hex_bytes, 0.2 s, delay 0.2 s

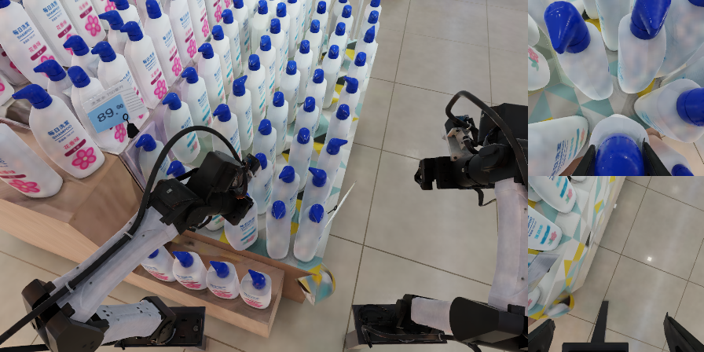R 384 592 374, 1 89 46, 100 -2 2, 92. L -61 666 358, 39 81 45, 76 0 -65, 37. Camera 895, -1 84 54, 100 2 0

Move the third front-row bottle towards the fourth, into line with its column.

8008008008008008000007B67E18448067E97FFC75
